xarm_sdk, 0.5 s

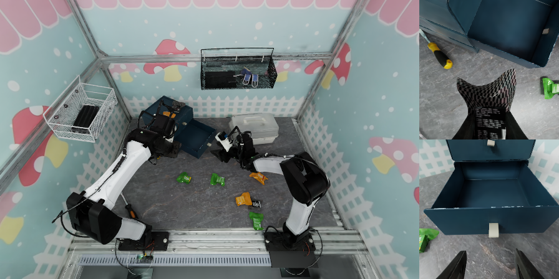R 401 -2 123, 50 78 -37, 84 -54 -1, 56. L 316 198 217, 45 -7 -89, -17 -99 0, 30. Camera -136 30 859, 63 0 -78, 0 -100 0
right.set_servo_cartesian([400.5, -2.2, 123.0, -178.4, -68.0, 55.7])
right.set_gripper_position(514)
left.set_servo_cartesian([316.4, 198.2, 217.5, -179.9, -27.1, -9.5])
left.set_gripper_position(275)

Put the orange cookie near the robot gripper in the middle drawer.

right.set_servo_cartesian([360.1, -87.6, 155.9, -179.3, -55.8, 56.0])
right.set_gripper_position(520)
left.set_servo_cartesian([316.4, 198.2, 217.4, -180.0, -27.1, -9.6])
left.set_gripper_position(0)
